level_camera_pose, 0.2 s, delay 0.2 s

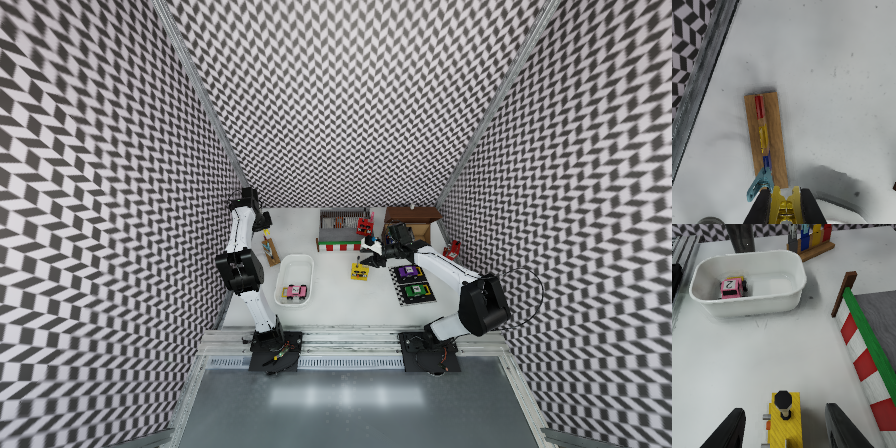R 109 716 402, -85 52 9, 11 0 99, 48. L -348 701 555, -8 93 35, 93 -6 36, 18. Camera 896, -1 77 63, 100 1 0
R527679351415552509511500599048 L413675389492593535593494536018

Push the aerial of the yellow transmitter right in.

R527679351415552509511500599049 L406684391485594532589499546012
